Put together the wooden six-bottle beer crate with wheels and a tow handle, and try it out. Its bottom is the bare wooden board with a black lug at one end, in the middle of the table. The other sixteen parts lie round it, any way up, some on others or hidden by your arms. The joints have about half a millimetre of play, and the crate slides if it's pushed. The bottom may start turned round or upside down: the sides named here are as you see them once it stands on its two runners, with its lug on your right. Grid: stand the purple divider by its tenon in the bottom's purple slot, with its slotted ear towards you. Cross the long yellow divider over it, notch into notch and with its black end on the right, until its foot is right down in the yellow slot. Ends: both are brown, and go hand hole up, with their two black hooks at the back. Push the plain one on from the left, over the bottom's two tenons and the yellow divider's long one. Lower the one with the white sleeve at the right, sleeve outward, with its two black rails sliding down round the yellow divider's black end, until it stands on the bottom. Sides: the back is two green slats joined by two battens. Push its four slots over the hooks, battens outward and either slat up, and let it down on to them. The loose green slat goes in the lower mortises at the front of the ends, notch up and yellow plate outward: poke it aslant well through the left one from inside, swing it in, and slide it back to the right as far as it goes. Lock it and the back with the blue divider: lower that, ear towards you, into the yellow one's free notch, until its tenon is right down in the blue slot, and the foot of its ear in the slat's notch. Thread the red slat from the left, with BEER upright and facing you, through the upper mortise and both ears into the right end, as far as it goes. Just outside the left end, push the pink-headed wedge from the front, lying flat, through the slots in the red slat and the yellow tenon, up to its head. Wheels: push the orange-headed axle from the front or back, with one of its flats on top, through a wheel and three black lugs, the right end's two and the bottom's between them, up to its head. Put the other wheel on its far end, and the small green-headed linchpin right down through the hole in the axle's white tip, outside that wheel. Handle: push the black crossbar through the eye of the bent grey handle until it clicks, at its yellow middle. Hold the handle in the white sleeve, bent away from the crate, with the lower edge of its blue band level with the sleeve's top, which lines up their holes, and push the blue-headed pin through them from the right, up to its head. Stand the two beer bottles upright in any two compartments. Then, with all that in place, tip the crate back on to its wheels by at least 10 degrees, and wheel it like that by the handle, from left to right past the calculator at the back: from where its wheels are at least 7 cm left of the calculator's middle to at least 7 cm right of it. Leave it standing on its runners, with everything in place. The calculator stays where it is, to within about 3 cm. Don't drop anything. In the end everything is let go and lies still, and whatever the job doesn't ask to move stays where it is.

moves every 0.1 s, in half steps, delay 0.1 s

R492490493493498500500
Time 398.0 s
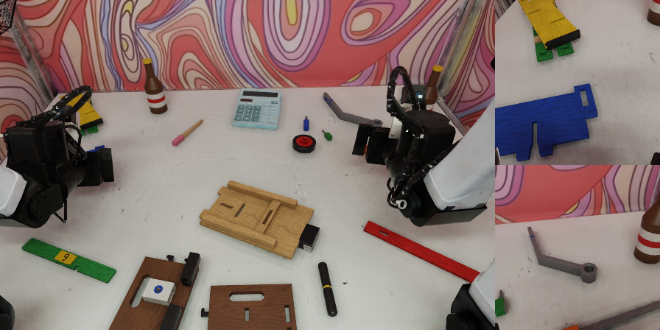C543 R570599386516520597599503483096 L413607379480542589598512516096

R486482487486496501500
R482470480481494501500 L511488493494502499500
R478466478477492500500 L522476485490504497500
R474478478469492501500 L534456478486506496500
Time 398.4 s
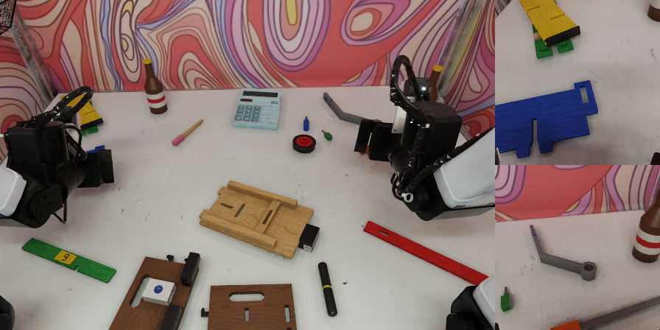C543 R569595384515524596599503484096 L414608378481544588598512516096

R475486476465492500500 L539444477485506494500
R473490471461490500500 L538448471478504494500
R474490464458490501500 L535464460470502496500
R472486461457490503500 L536468454465502496500
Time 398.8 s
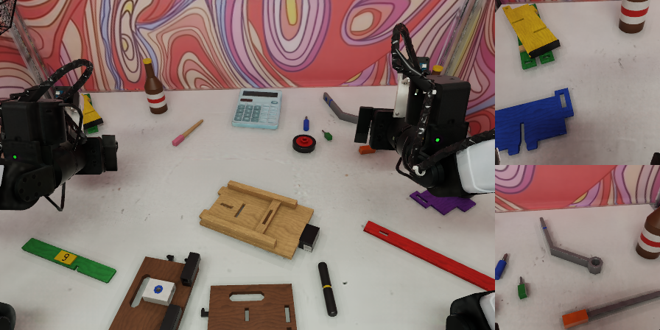C543 R566588381512536593599500488096 L421597376487547587599509509096

R470482457457490503500 L537468448463502497500
R468482451455490502500 L538462443461502496500
R470482448452490502500 L538458439461502496500
R479490457462492501500 L520474449469498498500
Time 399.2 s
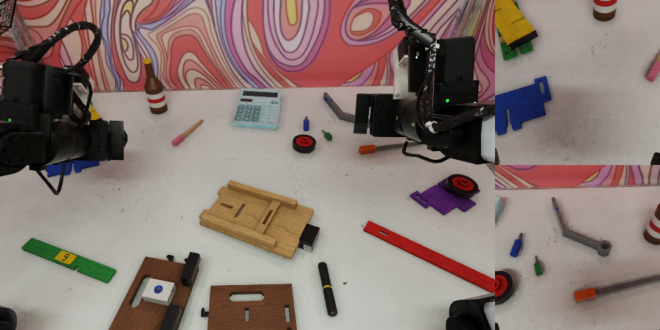C543 R562582376507551586600499493096 L430589371494559580600507502096

R480490456462492501500 L520474447468500500500
R476486449460492502500 L524470442466500499500
R477478456467492501500 L526464451473502498500
R476472458467492501500 L531456451471502497500
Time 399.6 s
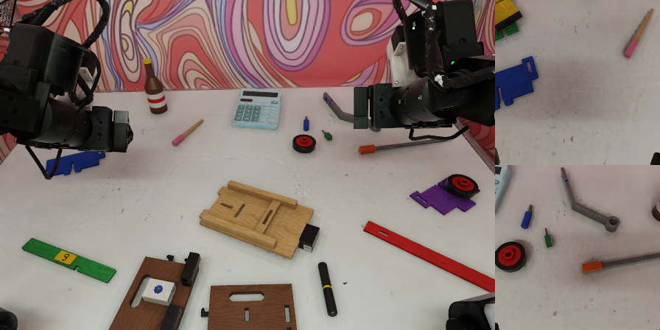C543 R559578371503565576600498497096 L436582366498570572600505498096

R475482451461492503500 L529464445466502499500
R476484454462492501500 L533464447466504499500
R476480454464494502500 L530466448469504498500
R481484454465494500500 L521476448470502499500
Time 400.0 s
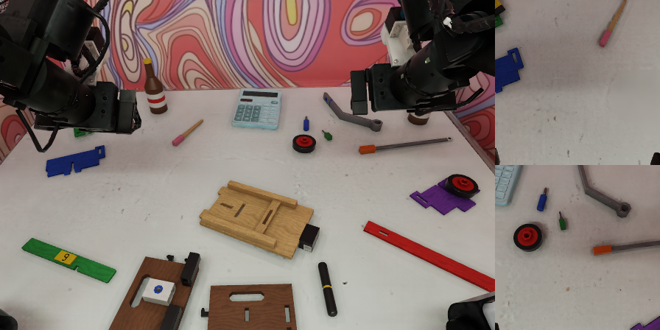C543 R555573367500574567600498502096 L443573361502577564600502494096

R483488458467494501500 L518482453473500498500
R486490460471496502500 L514482460476500498500
R488492465477496500500 L511486465479500500500
R489494471483498502500 L504490472486500501500
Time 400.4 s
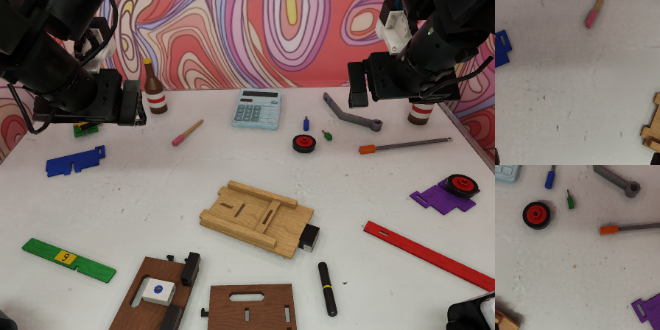C543 R553570363498582557600498505096 L447569356504583555600500492096

R488488472483498502500 L510486471484500500500
R485480470480496502500 L515476470482502499500
R485480478483496502500 L514478476487502499500
R490490481487498502500 L505488480491500499500
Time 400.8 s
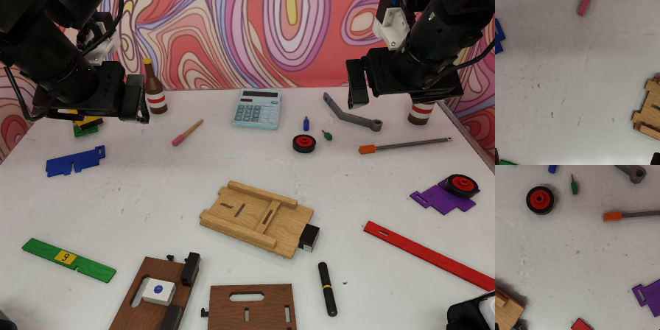C543 R551568361498586551600499507096 L450566354506586550600499490096

R497500482490500501500 L494500483492498502500
R496500486493500500500 L494500487495498501500
R496498491 L496498491
R495496493 L497498494
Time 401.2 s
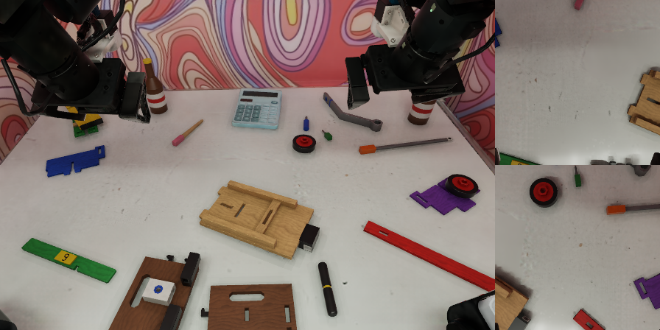C543 R551568359497588547600499507096 L450566352506588548600499490096

R496496495 L499496495
R497494498 L499496497
L499496497
hold
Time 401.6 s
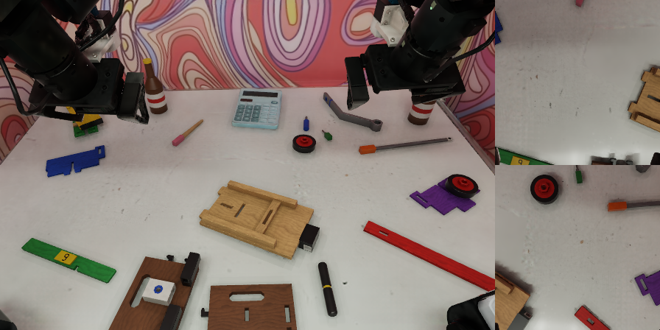C543 R551567358497589546600499507096 L450566352506588547600499491096

hold
hold
hold
L507498500499508495460
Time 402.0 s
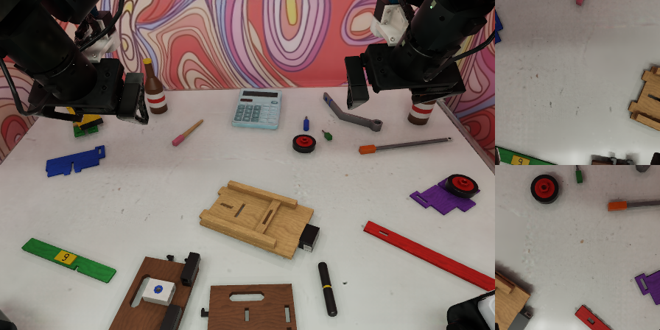C543 R551567358497589546600499507096 L450566351505588546600499491096

L514500496497516489460
L525500494494526483460
L532498493494536478467
L538498490495542474476
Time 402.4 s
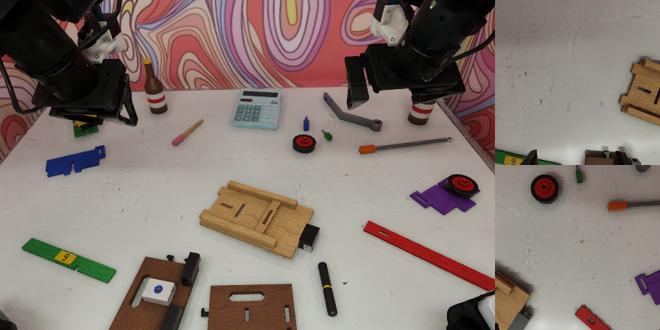C543 R551567358497589546600499507096 L452566350513589543599493485040

L544498488496546472492
R494510490500490500470 L547498486496550472500
R489520480500480500470 L547500483494550471500
R482536464498464499484 L547502483494550471500
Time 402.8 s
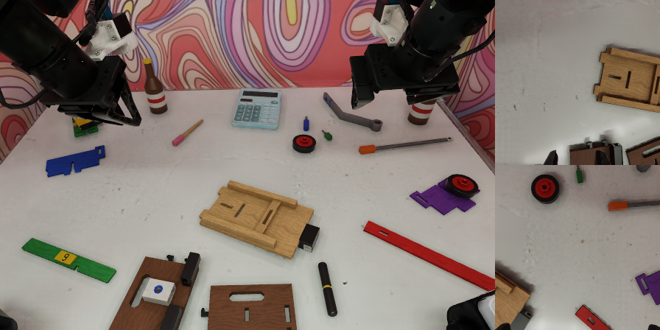C543 R550567358497589546600500508074 L457565349531588535592480467024

R475546451499452497500 L549504484494550471500
R471548446499444497500 L551508484492552470500
R467548449502440497500 L550510485492552470500
R466550450502440497500 L549508484490552469500
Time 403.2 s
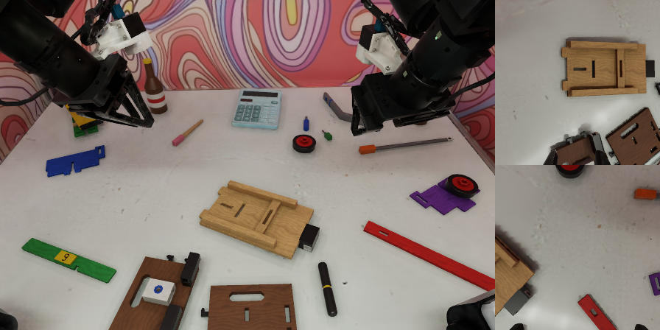C543 R547574350488590542596499528066 L463565347549584523580466450024

R466552448501438498500 L548504482493552468500
R466550448501438498500 L549500480494552466500
R466550448501438498500 L547496479492550465500
R466550448503438499500 L544492480492550465500
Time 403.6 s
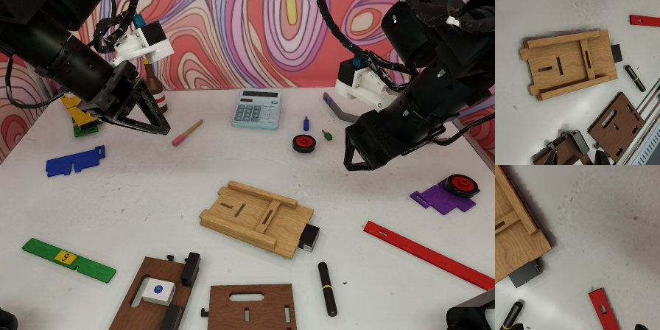C543 R543582342479591535585499553066 L469567345563578505562454437024

R469548450502442501500 L542490480494546466500
R477536461502454501500 L530488480496536472500
R478530466502460501500 L525488480496532475500
R480528470502464501500 L522486483496528475500
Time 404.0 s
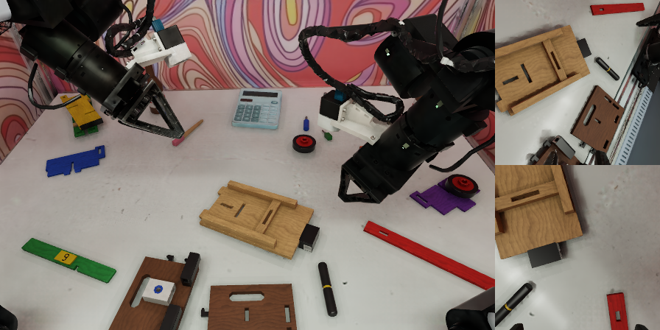C543 R539589335471592528569499572066 L475567343571570490544445429024

R484530468500468500500 L522490485497526477500
R487526471500472500500 L521494484495522481500
R489522475502476501500 L517492487496520484500
R491520476501478503500 L514490487496518484500
